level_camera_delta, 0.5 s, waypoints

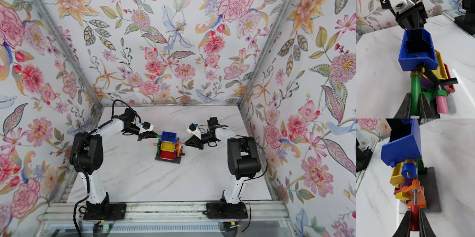R 57 780 452, -89 46 0, 14 28 95, 13. L -136 745 482, 90 42 -8, -16 17 -97, 13. Camera 901, 0 77 64, 100 0 0

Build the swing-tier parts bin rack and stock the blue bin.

R493499500503501497487 L501499498498501499487
